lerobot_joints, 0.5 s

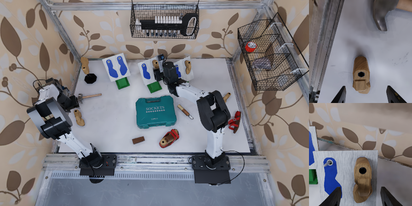R joints 30 115 79 13 6 2, 518 -24 187, 84 38 -38, 41 -91 0, 57. L joints 32 106 76 -58 2 8, 294 488 76, 5 -1 -100, 41 -91 2, 56. Camera -122 -27 947, 47 3 -88, 1 -100 -2
{"right_j1.pos": 30.1, "right_j2.pos": 114.9, "right_j3.pos": 79.2, "right_j4.pos": 13.4, "right_j5.pos": 5.7, "right_j6.pos": 2.1, "right_grip.pos": 60, "left_j1.pos": 32.0, "left_j2.pos": 106.1, "left_j3.pos": 76.4, "left_j4.pos": -58.3, "left_j5.pos": 1.8, "left_j6.pos": 7.8, "left_grip.pos": 59}

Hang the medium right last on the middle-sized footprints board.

{"right_j1.pos": 30.1, "right_j2.pos": 114.9, "right_j3.pos": 79.2, "right_j4.pos": 13.4, "right_j5.pos": 5.7, "right_j6.pos": 2.1, "right_grip.pos": 61, "left_j1.pos": 32.2, "left_j2.pos": 107.0, "left_j3.pos": 74.9, "left_j4.pos": -57.9, "left_j5.pos": 0.4, "left_j6.pos": 8.1, "left_grip.pos": 60}
